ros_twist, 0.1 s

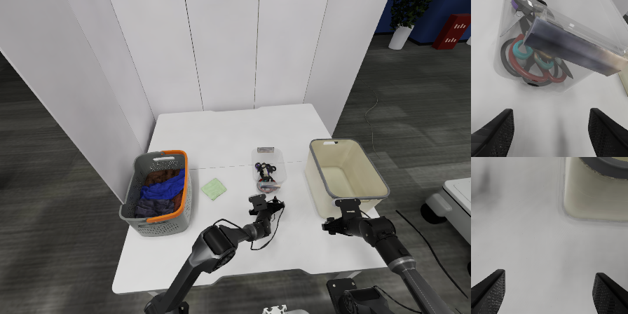R 226 -304 211, 48 -2 -87, -3 -100 0, 69. L 424 -99 72, 83 -32 -46, -9 -88 46, 62. Camera -94 70 936, 69 -3 -73, -7 -100 -3

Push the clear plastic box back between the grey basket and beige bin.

finished: true
